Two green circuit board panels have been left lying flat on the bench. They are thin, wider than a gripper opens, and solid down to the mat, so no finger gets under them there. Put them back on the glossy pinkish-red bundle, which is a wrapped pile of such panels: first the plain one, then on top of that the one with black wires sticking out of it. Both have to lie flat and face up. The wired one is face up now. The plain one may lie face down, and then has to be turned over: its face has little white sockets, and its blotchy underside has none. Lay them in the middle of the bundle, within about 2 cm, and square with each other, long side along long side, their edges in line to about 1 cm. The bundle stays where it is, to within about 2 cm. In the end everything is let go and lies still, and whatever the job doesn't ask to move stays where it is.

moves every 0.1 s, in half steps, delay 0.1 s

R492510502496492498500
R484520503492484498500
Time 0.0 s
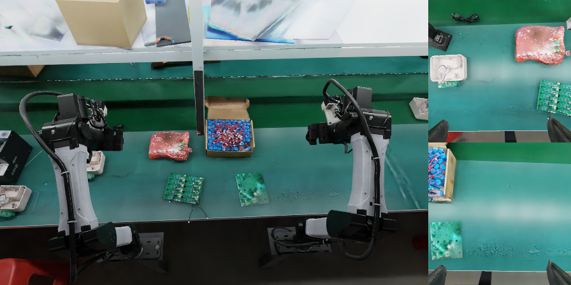C558 R590671363498590544600499506092 L414668356497587549600502502092

R464546506482464495500
R443568509476444491500
R431584509471428489500
R427586508471422489500
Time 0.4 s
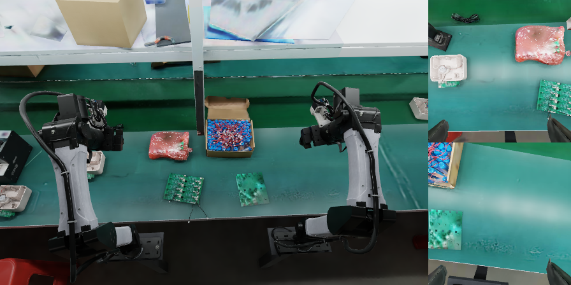C558 R583681363493595531596498527092 L414668356497587549600502502092

R425586508472418491500
R424588506472416493500
R422590504474414493500
R422590502476412495500
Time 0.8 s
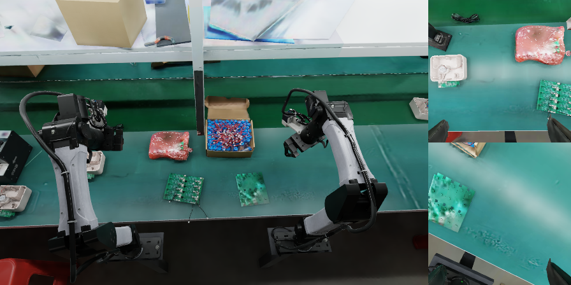C558 R572696364490599509577502563092 L414668356497587549600502502092

R422592498476412497500
R426592494476412497500
R426596492476412499500
R426598488476412499500
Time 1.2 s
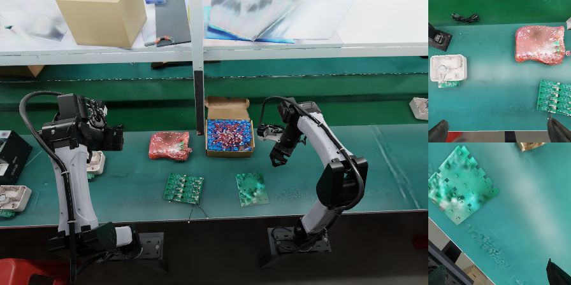C558 R560712364493599489544513589092 L414668356497587549600502502092

R431598486478414499500
R433598485478414501500
R449594485484430501500
R463590488488444501500
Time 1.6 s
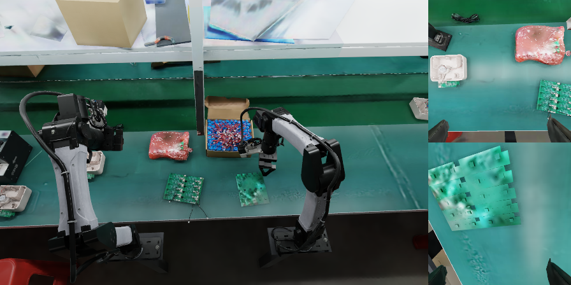C558 R549729362500597475505525597092 L414668356497587549600502502092

R480570491494464500500
R490558494496478500500
R496540496498486500500
R496530496498490500500
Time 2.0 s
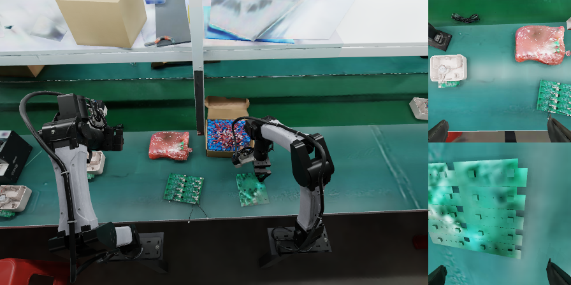C558 R548738361503596473492527596092 L414668356497587549600502502092

R496522496498492500500
R496518496498494500500
R496514496498494500500
R496510496
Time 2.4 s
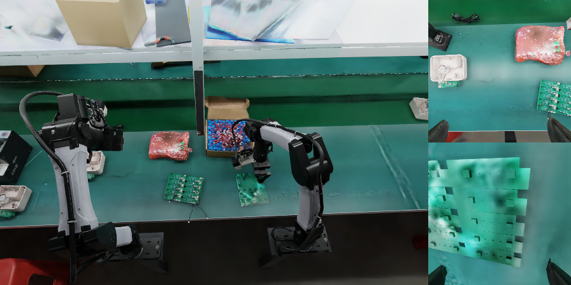C558 R548740361503596473492527596092 L414668356497587549600502502092

R494508498
R494508498
R494508498
R496506498
R496504498
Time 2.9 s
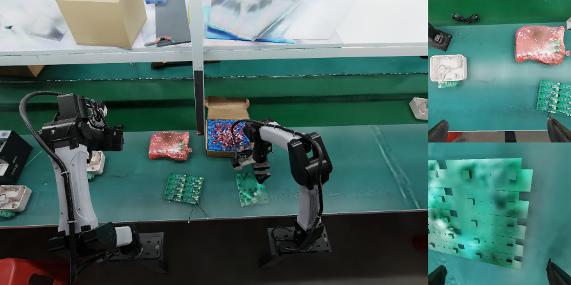C558 R548741361503596473490528596092 L414668356497587549600502502092

hold
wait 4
R500502500
R500504500
R500506500
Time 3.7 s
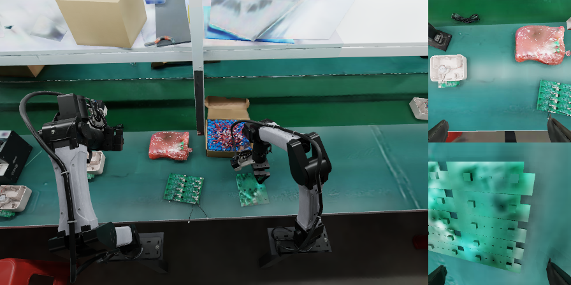C558 R547742361504596473489528595092 L414668356497587549600502502092

R500506500
hold
hold
hold
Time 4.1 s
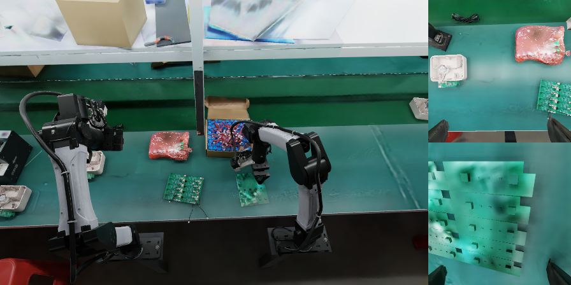C558 R547742361504596472489528595092 L414668356497587549600502502092

hold
R500500494
R503500488
R503498476
R504492470502504500500
R506492454500510500500
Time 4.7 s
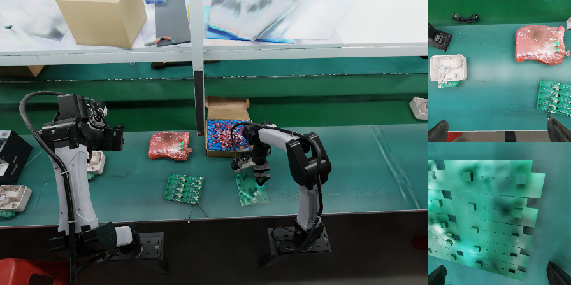C558 R548744358504596473488527596092 L414668356497587549600502502092

R509490446500518500500
R507490444500528500500
R505490444498534502500
R499490442498536504500
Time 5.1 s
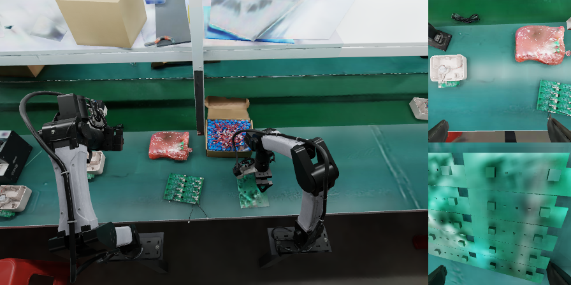C558 R550744351504596474494527596092 L414668356497587549600502502092

R497490442498538504500
R493488440498540504500
R489488441500540506500
R487488441500542506500
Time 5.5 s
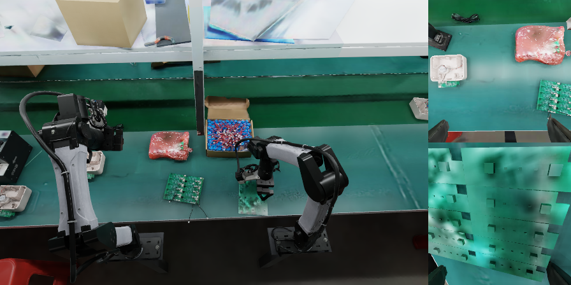C558 R551744341501596474511526596092 L414668356497587549600502502092

R483488443498542506500
R482488453498536506500
R482488463500532506500
R483488479500524506500
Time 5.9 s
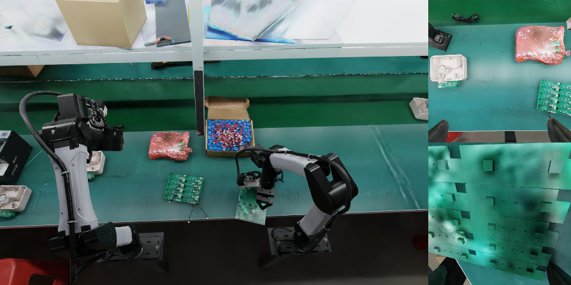C558 R551744334498596474524526594092 L414668356497587549600502502092

R487488487500518508500
R486482503503512510500
R487476511505508512500
R485458523517508517500
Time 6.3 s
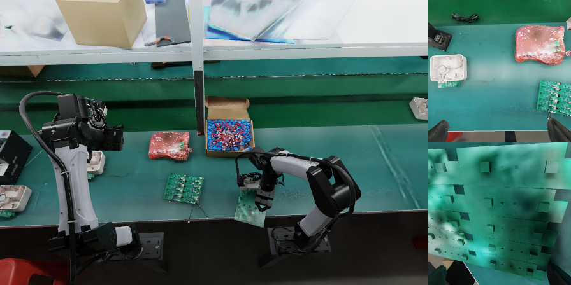C558 R550744332497596474529526592092 L414668356497587549600502502092

R480440535527506521500
R467430520535504512494
R458434500540504500494
R450448467549504478485
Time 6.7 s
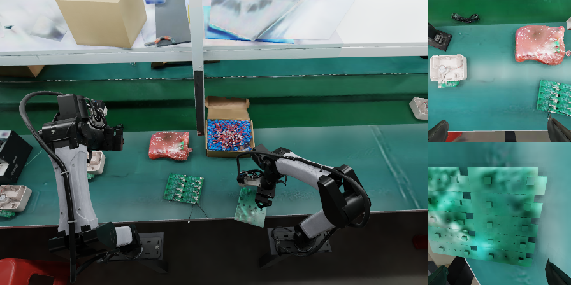C558 R547737334492599486526516595088 L414668356497587549600502502092

R451460445556510463488
R463472434566516459483
R473476443578522462488
R480480457589522474483
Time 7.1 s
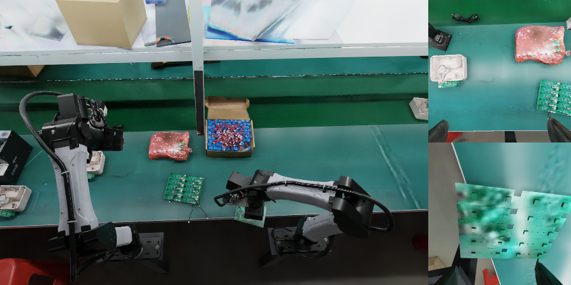C558 R538733320511599511513488598067 L414668356497587549600502502092

R480484467595520487489
R475482475598512505487
R471484477597506515491
R473488479593496525493
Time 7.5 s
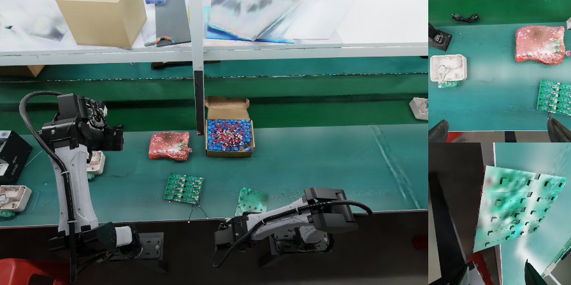C558 R539735309528580553500445584047 L414668356497587549600502502092

R471494477588488532500
R477496479584480536500
R483500481580476538500
R489508487572474540500
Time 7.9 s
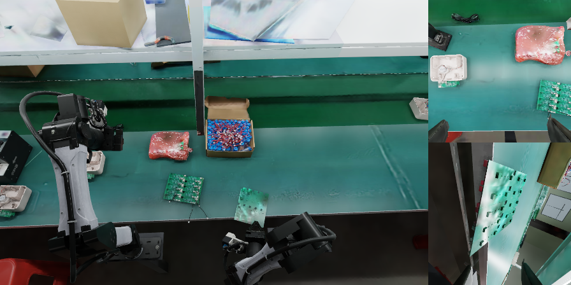C558 R540736304519546587488413548043 L414668356497587549600502502092

R490516492566472539500
R488530497552476537500
R486544501542482534500
R480540501526490531500
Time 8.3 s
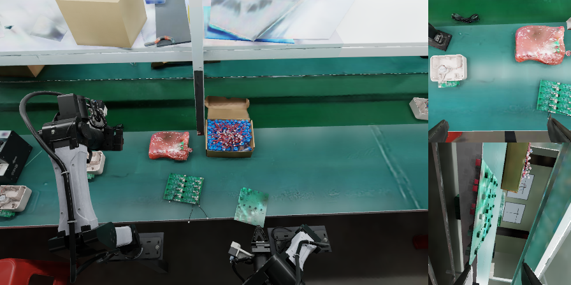C558 R542741304501507600488401507043 L414668356497587549600502502092

R480532499517492527500
R482516495505494522500
R484508495501496518500
R486502495499498514500
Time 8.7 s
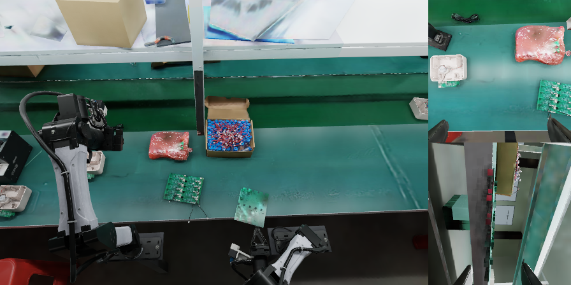C558 R541745305498499600494400499043 L414668356497587549600502502092

R488502495499498512500
R490500496499500510500
R490500496498500508500
R492502498498500506500
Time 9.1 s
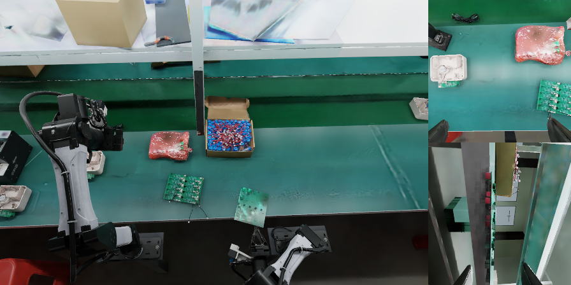C558 R541745305497499600497400499043 L414668356497587549600502502092

R494500498
hold
hold
hold
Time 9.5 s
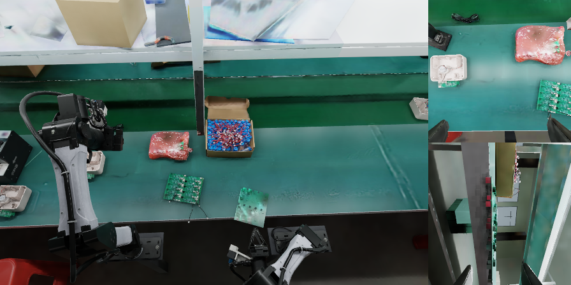C558 R540745304496500600499400499043 L414668356497587549600502502092

hold
R500500508
R499502518
R498502534500500500492
R500502546500500500492
R501500552500498498492
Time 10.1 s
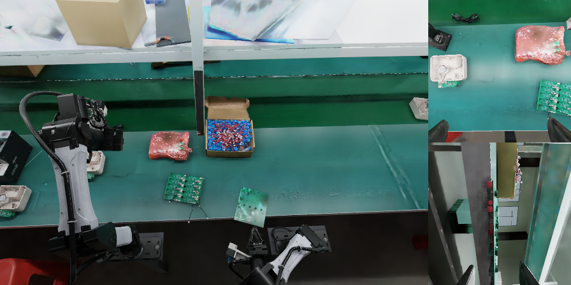C558 R539746308498500600500400500036 L414668356497587549600502502092

R499498550502496498495
R498498542502496498495
R498498534
R499500522500496500491
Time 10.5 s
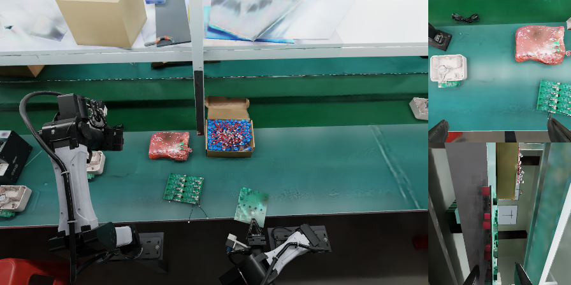C558 R539746315498500600500400500029 L414668356497587549600502502092

R501500512500496498492
R504500506500498498476
R506498506500500498479
R508498506500500498495
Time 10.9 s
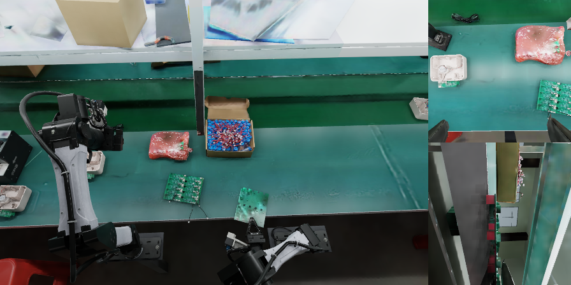C558 R538746315496500600500400500005 L414668356497587549600502502092

R508498506
R508488504
R504478502
R494454506496504506496
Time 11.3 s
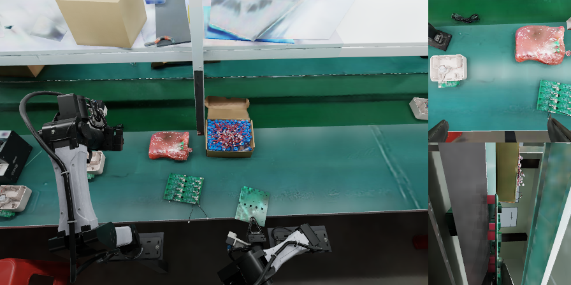C558 R539746316496500600499400500005 L414668356497587549600502502092

R484432507491506514496
R465418520484510533496
R452416530480512547496
R446418539479514559496
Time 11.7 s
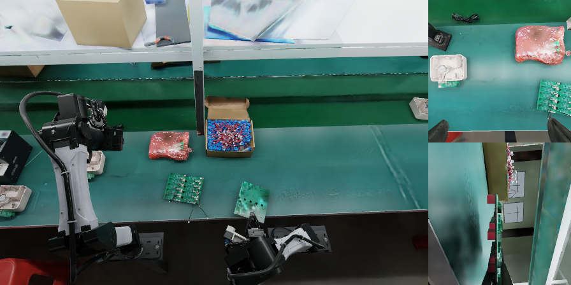C558 R536735318501505600512401505005 L414668356497587549600502502092

R442422543481514563496
R434432541485512567496
R428438540486512569496
R426440540491512568496
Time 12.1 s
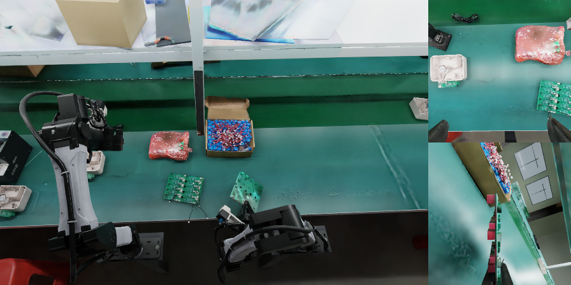C558 R528724327509521597555417513005 L414668356497587549600502502092

R424438540493514568496
R422436542493514568496
R422436544492514570496
R424434546491514568496
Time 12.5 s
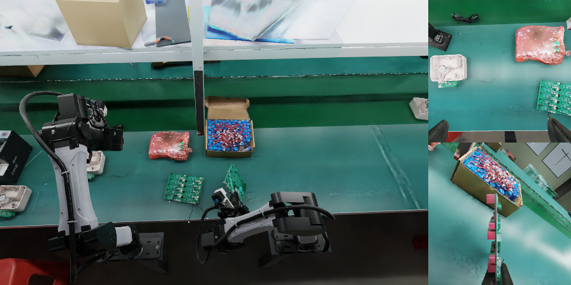C558 R517717334509531595585448509005 L414668356497587549600502502092

R428436546487514565496
R427438548485512567496
R425440550480512569496
R425442552478508569496
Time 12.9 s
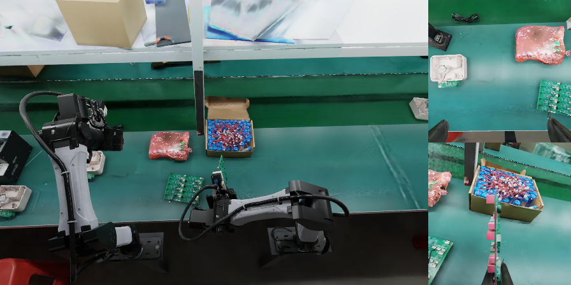C558 R507712341505540592598481502005 L414668356497587549600502502092

R423446554478506573496
R421452556476502573496
R417456560476500575496
R411460564476496577496
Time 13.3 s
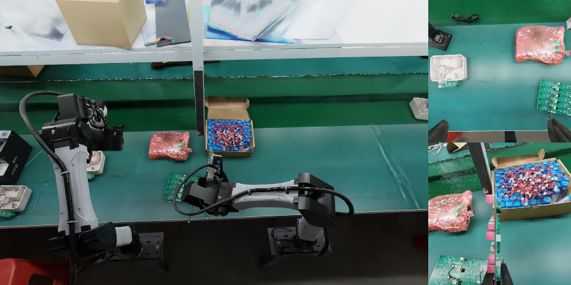C558 R494707353492550586596526494005 L414668356497587549600502502092

R405466565476494579496
R396478571476492579496
R390494577476490579496
R388518584474484577496
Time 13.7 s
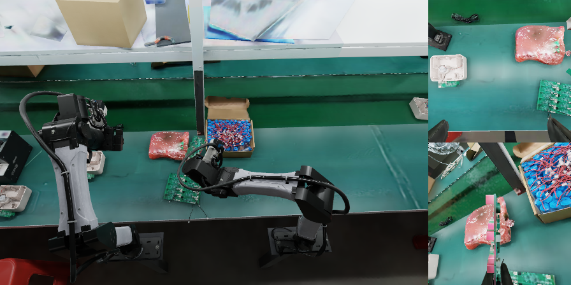C558 R481704367470549582576564489005 L414668356497587549600502502092

R387528588472482577496
R393540587472478571496
R398546579475476565496
R413548556480478547496
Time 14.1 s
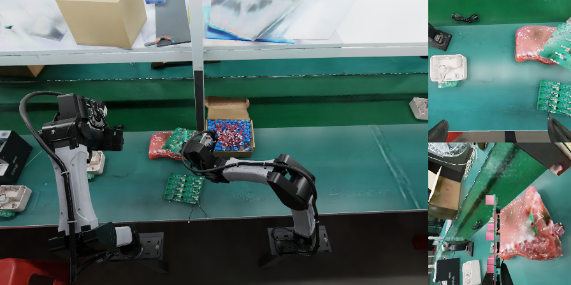C558 R470712382452544576551585484005 L414668356497587549600502502092

R426546538486480531496
R441524519493484522496
R451504514497488516496
R463484510501492512496
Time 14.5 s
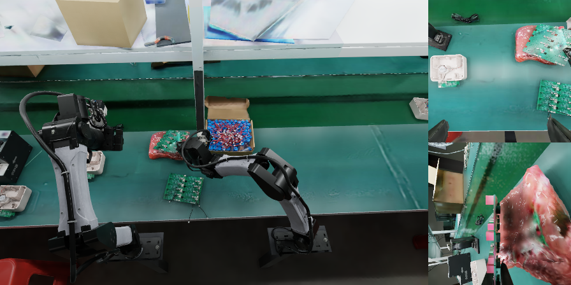C558 R462724389442543569541589478005 L414668356497587549600502502092

R471474511503494512496
R476472509503494510496
R478474509504496508496
R480476509504496508496
